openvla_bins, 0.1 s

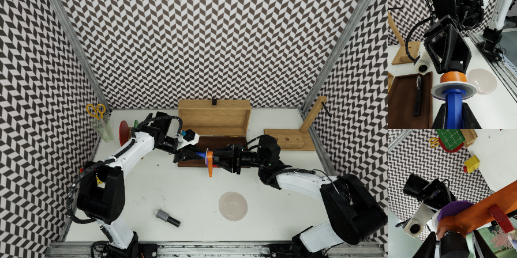R 85 105 772, -98 -5 17, 1 95 31, 43. L 22 98 775, 93 34 15, -18 78 -60, 21. Camera 879, -2 -63 -77

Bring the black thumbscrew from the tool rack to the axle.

127 128 128 127 128 127 119 128 128 128 129 128 129 0
